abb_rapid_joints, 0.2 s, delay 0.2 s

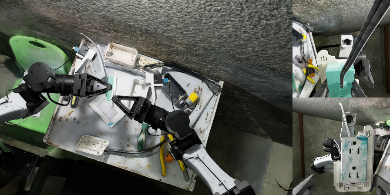R joints 49 110 62 52 -36 82, 270 66 240, 9 99 6, 18 5 -98, 94. L joints -27 86 38 47 49 -79, 296 108 231, 25 -97 -2, -16 -6 98, 36. Camera 108 -72 1121, 21 7 -97, 32 -95 0
T_ROB_R: MoveAbsJ [49.3,109.9,61.8,52.2,-35.8,82.2], vmax, fine, tool0;
T_ROB_R: g_MoveTo 94.2;
T_ROB_L: MoveAbsJ [-26.7,86.5,37.6,47.3,48.9,-79.0], vmax, fine, tool0;
T_ROB_L: g_MoveTo 35.9;

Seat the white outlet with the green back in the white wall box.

T_ROB_R: MoveAbsJ [50.3,112.6,63.5,51.7,-33.8,81.9], vmax, fine, tool0;
T_ROB_R: g_MoveTo 94.6;
T_ROB_L: g_MoveTo 0.0;
